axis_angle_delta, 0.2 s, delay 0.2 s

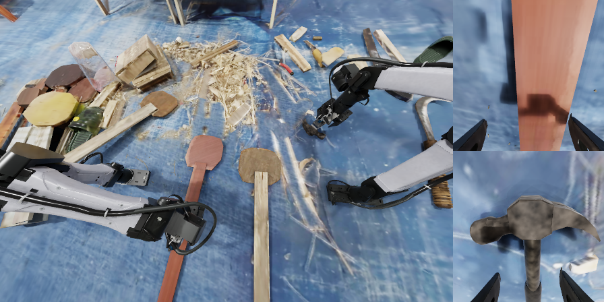R 325 -406 52, -1 -5 -100, 77 64 -4, 61. L -110 167 38, 0 -4 -100, 11 99 -4, 86. Camera -48 6 611, 32 6 -94, 8 -100 -4

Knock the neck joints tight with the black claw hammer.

right position: 1.8 -1.2 -3.4; rotation: -0.47 -0.89 0.01 1.9; gripper: 6.0
left position: 0.5 1.5 -2.0; rotation: 0.96 -0.29 0.00 2.7; gripper: 7.1
